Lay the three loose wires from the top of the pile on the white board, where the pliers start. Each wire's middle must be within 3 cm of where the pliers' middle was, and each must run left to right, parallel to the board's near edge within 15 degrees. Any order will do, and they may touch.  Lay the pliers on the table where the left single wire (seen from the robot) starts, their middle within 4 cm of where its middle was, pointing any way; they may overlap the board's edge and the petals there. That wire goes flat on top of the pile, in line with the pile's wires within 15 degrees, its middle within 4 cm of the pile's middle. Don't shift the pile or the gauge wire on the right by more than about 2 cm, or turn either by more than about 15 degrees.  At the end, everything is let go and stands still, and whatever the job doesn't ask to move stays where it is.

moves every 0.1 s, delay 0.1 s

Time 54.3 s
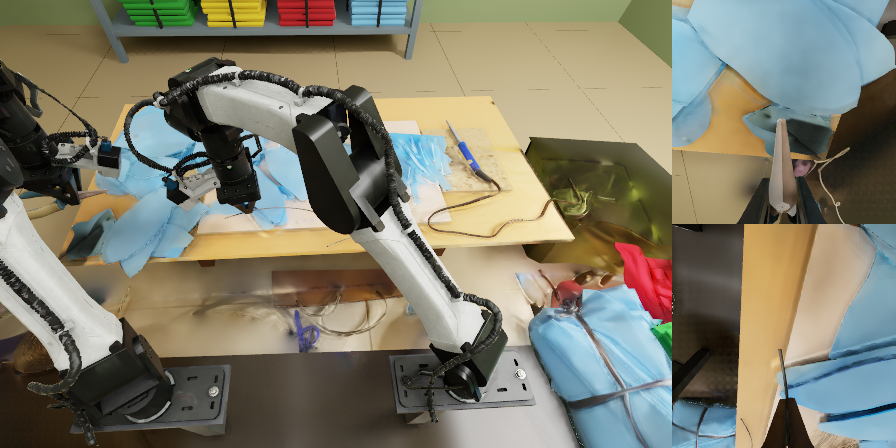C554 R461626353508599493477509597001 L387617350503600499521499402019

R531488529503514504500 L542501507510502504490
R531488529503514504500 L542502508510502503490
R531487529503514504500 L542502507510502503490
R532487528503515504500 L543502507510501503490
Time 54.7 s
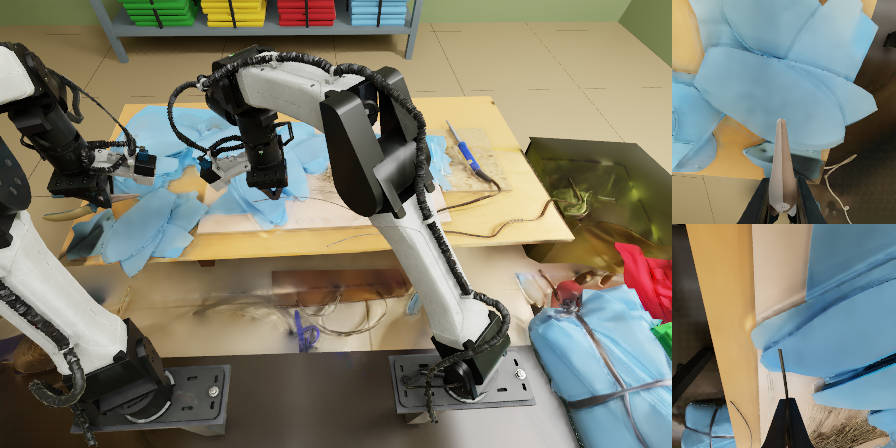C554 R473626362507599492489509599001 L401619348501600504516504401019

R533487529504515504500 L543501506510501503490
R533488528504514504500 L543501506510501503490
R533488528504514504500 L542502506510501503490
R533488528504514503500 L541502505510501503490
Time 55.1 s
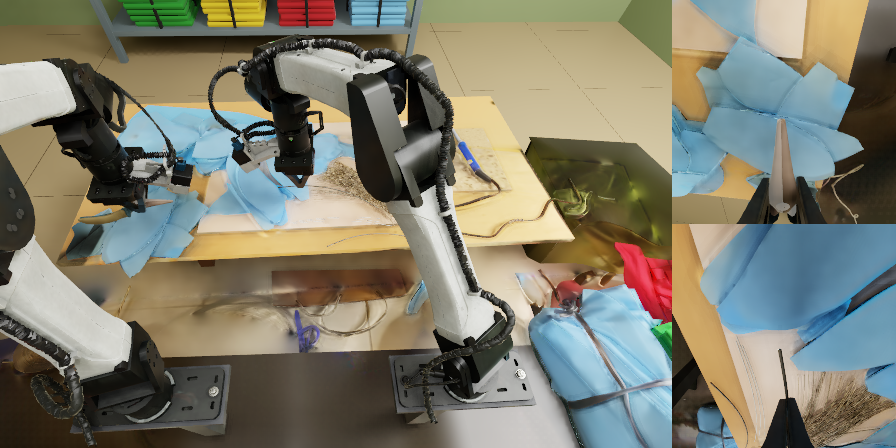C554 R485626370506600492503508600001 L417620347500599510510510401019

R533488528503514503500 L540503505510500503490
R534488528503514503500 L540502505510500504490
R534489528503514503500 L540502505510499504490
R533489529503514503500 L540502506510499504490
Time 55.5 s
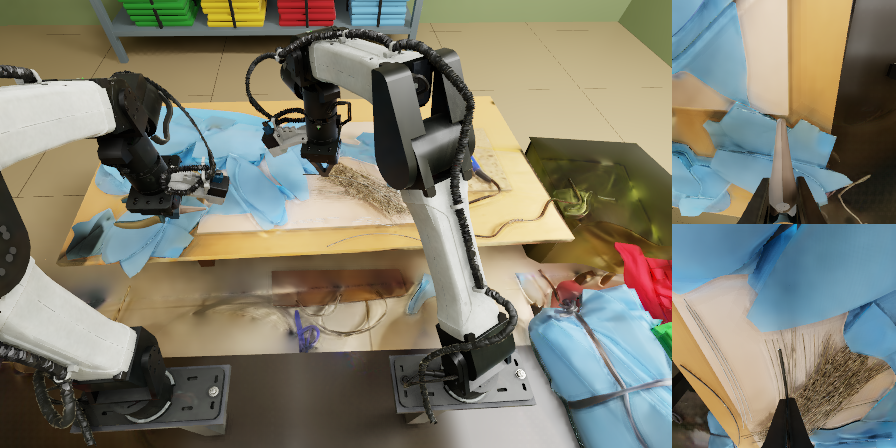C554 R497626378504600492516508598001 L432621344500599514505514401019

R525498525503514502500 L540502505510499504490
R518509519503514502500 L540502505510499503490
R513522513501514501500 L540502505511499503490
R507530509500511501500 L540503506511498503490
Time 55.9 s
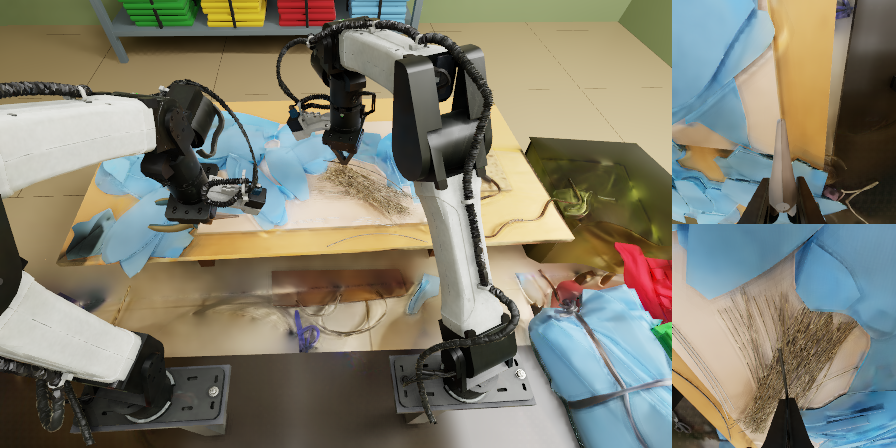C554 R505626384502600494527505596001 L446623343499598519499519402019

R504531508500508501500 L540505506512498503490
R501532507501506501500 L539505507512498502490
R500527506500505501500 L528516508511498502490
R500520505500504501500 L517523509510498502490
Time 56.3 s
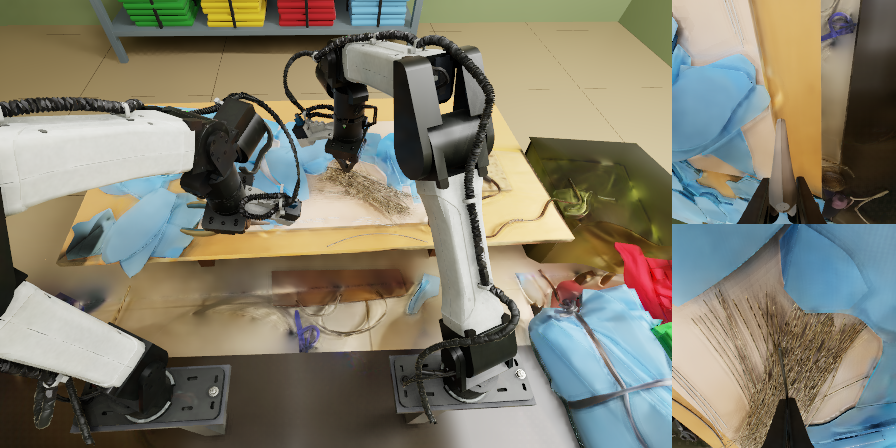C554 R506632384502600494531505595001 L460624341498597525494525403019

R500513506500504501500 L510528510509498503490
R501510504500504501500 L508526510508499503490
R501510502499504500500 L508520513508499501490
R502510502499504500500 L505516513508499500490
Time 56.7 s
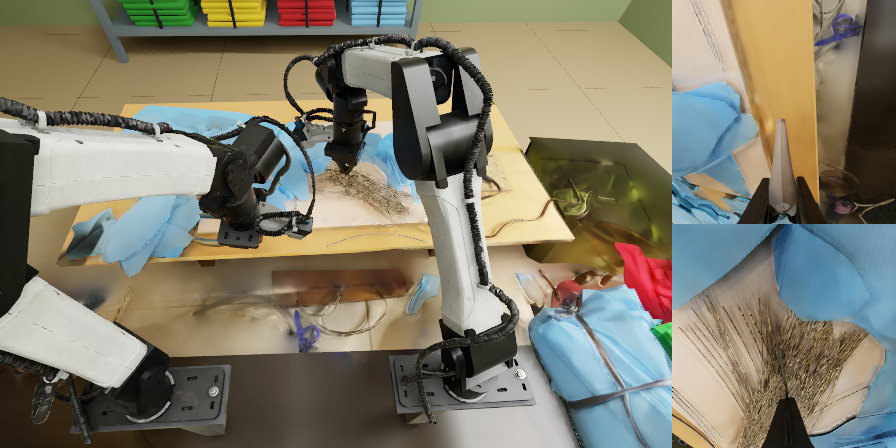C554 R506633385501600496532504595001 L461632340496596528493528404019

R502509501498503500500 L503515512507498500490
R502507501 L502515510506498501490
R501504500 L502514509505498501490
L502514509505499501490
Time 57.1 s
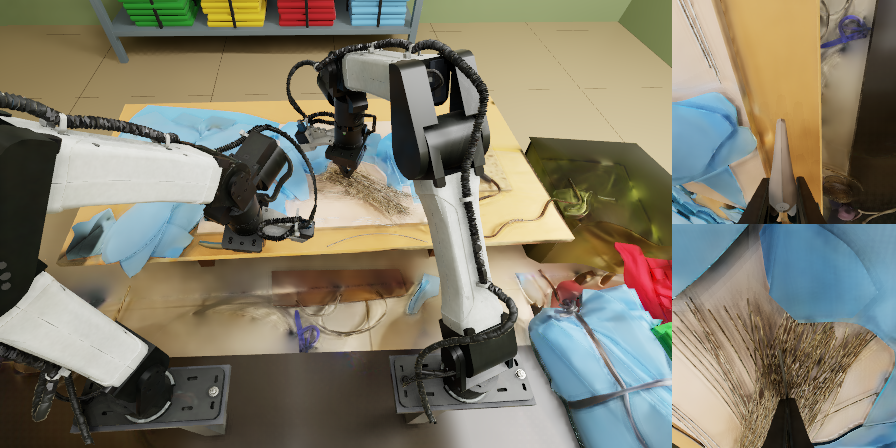C554 R507636385502600494535505594001 L462635341497595530494530405019

R497497500 L502514508505499501490
R497497500 L502512507504499501490
R498497500 L502509507504499501490
R498497500 L502506507504499501490
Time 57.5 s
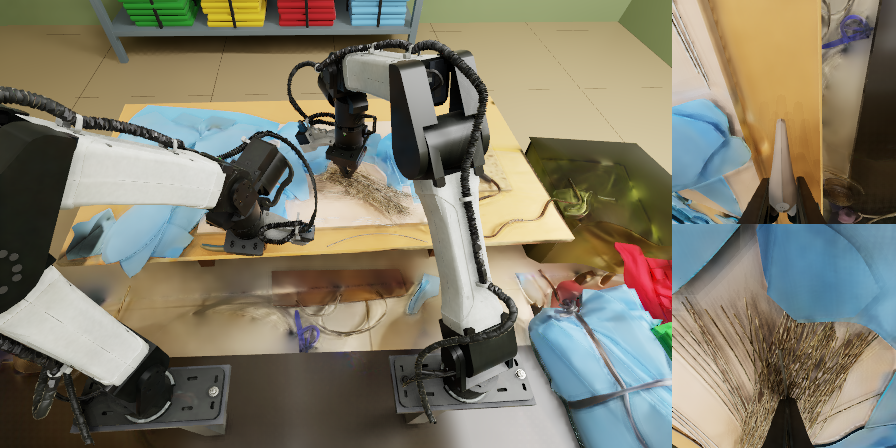C554 R507636385501600494535505594001 L462638341497595531494530405019

R498497501 L502505507504499501490
R498497501 L501506506503499502490
R499498501 L501506505503499502490
R499498501 L501505504503499502490
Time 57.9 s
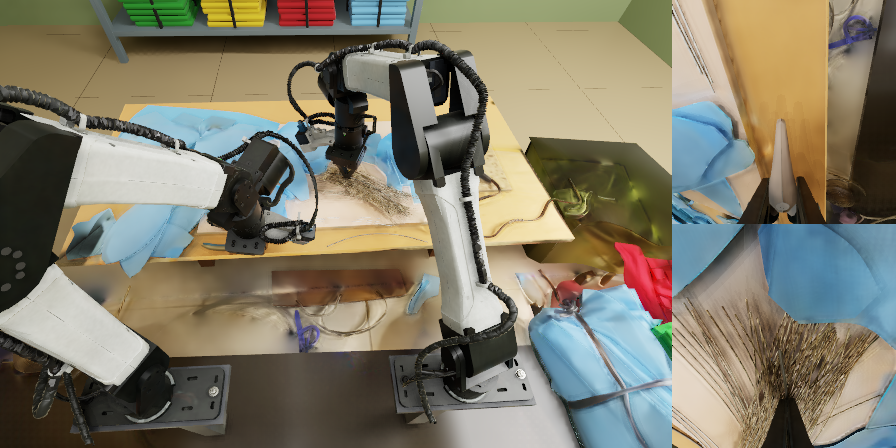C554 R506636385501600494535506594001 L462639342496595532494531405019

R499498501 L501502503
R499498501 L500500503
L500500502
hold
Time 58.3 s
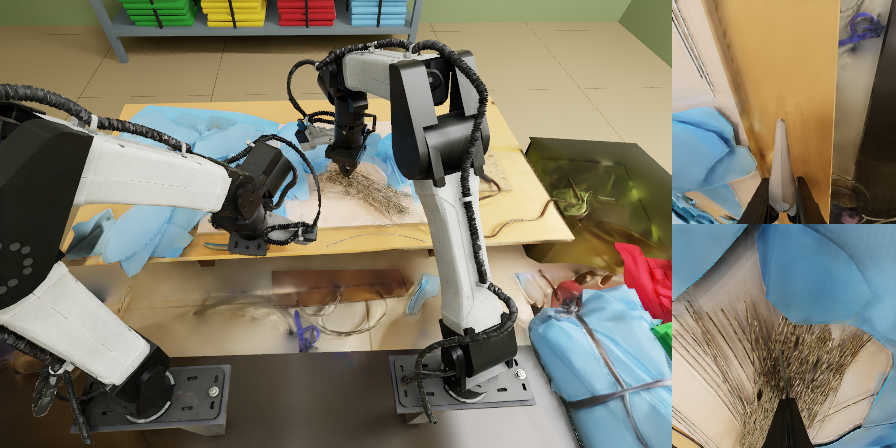C554 R506636386501600495535505594001 L462639343495594534495534406019

hold
hold
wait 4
R501500498500500500518 L500500499499500500514
R501500498500500500518 L500500499499500500509
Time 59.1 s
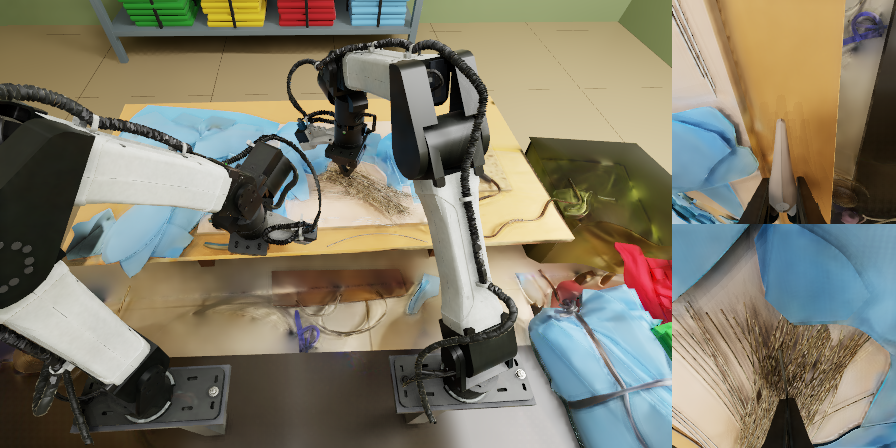C554 R506636386501600495535505594005 L462639343495594534495534406019

R501500498500500500513 L500500499499500500507
hold
hold
hold
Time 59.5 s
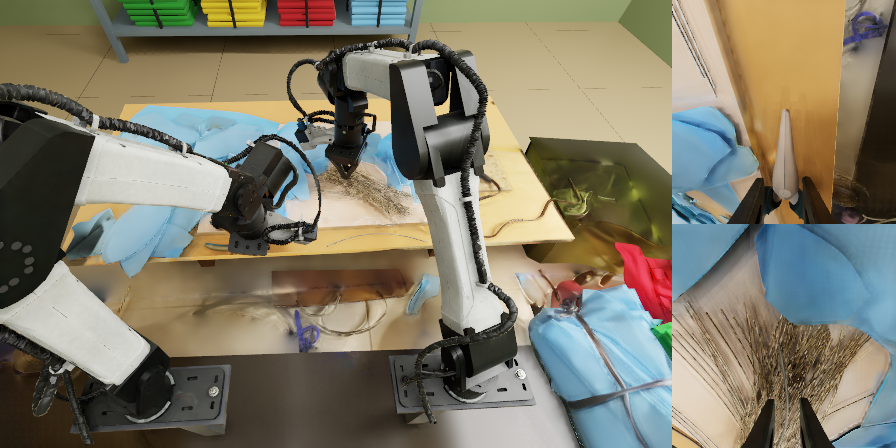C554 R506636386501600494535505594017 L462639343495594534495534406027

hold
R500485500 L501487494
R499469502 L502474489
R499449502501500500509 L504454483500500499508
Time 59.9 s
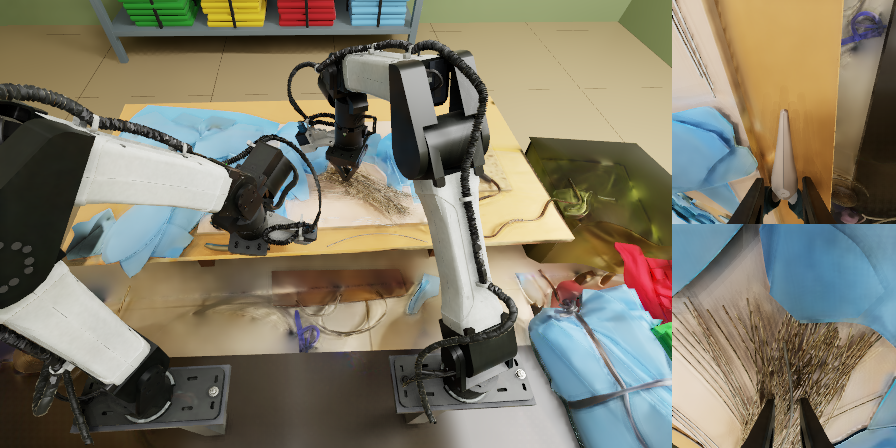C554 R507636385502600493535506593017 L462639341494594532494532405027

R499431503502500501509 L505436482502500498508
R510426492500500500513 L486431489502499498513
R522430477497500499509 L464437493500499500509
R522452473495500498505 L463461493497499502505
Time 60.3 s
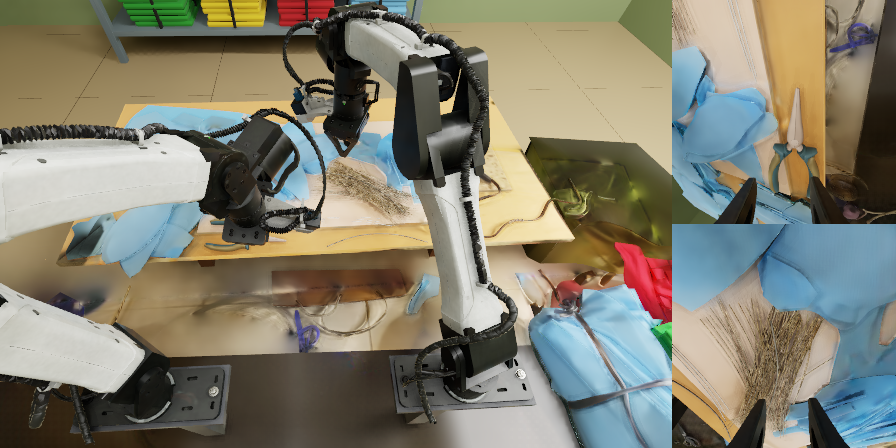C554 R506617387500600497535503594034 L462619340497592538496538407042

R517466481497500499500 L476480491496501502500
R509478491 L493493490496504501500
R504485496 L499494493497504500500
R503486498 L501493497499504499500
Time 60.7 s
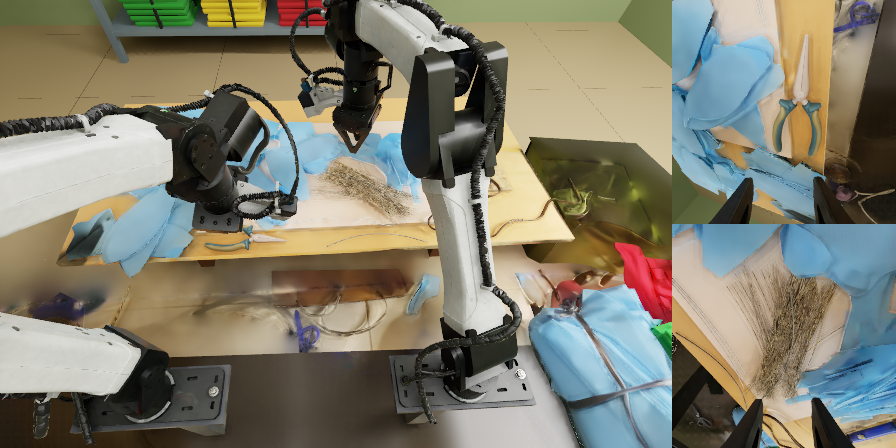C554 R510612383501600493535506593034 L455616339493594535497535406043

R503486499 L502492498500503498500
R502487500 L503492500501503498500
R502488501 L503493501501502498500
R501492501 L502495501
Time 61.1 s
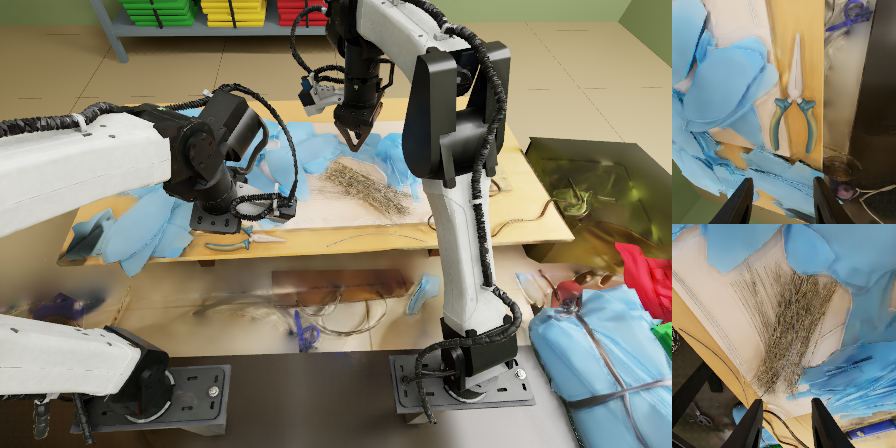C554 R510609382501600493535506594034 L455615338494594534494534406043

R501496501 L501498500
hold
R500502500
R499503501
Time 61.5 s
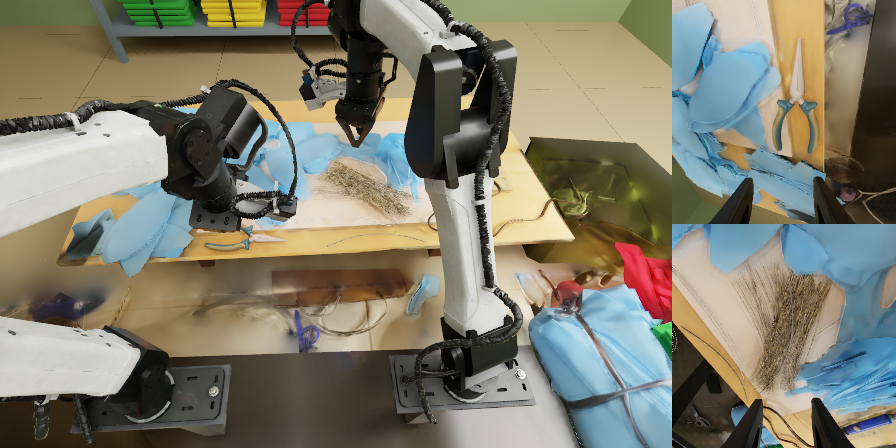C554 R511608382501600494535505594034 L456614338495594534494534406043

R499503501
R500503501
R499503501
R500502501
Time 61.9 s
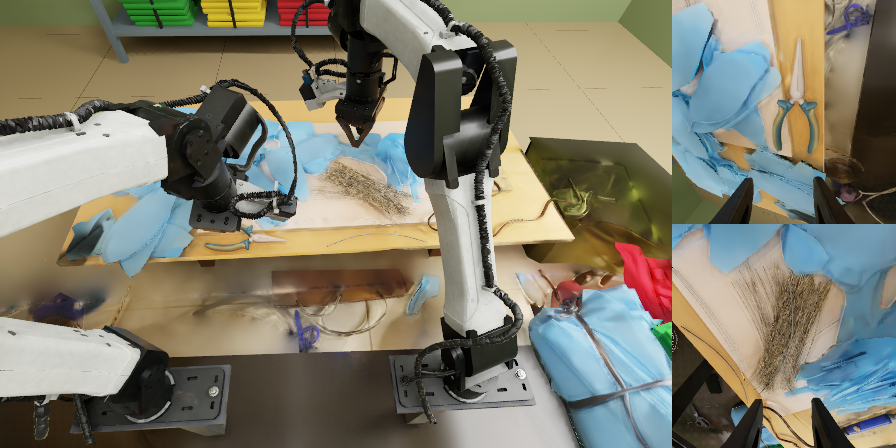C554 R511608382501600494535505594034 L456614338495594534494534406043

R500502501
R499502501
R499502501
R500502501
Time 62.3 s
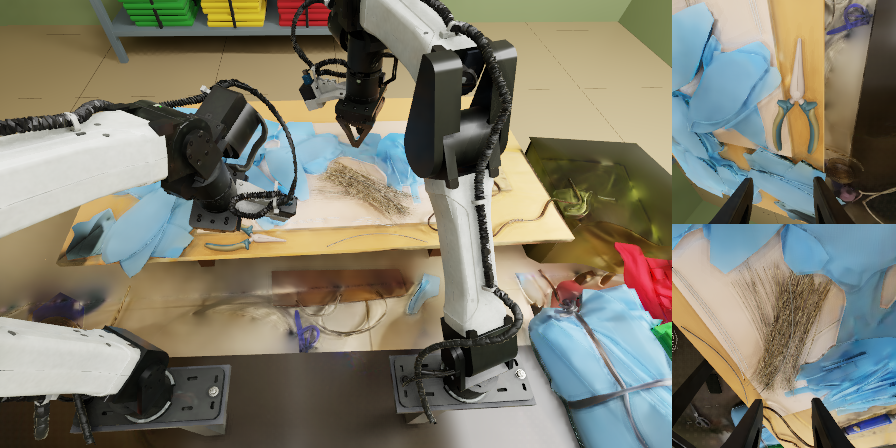C554 R511608382501600494535505594034 L456614338495594534494534406043

R500502501
R500502501
R500502500
R499502501
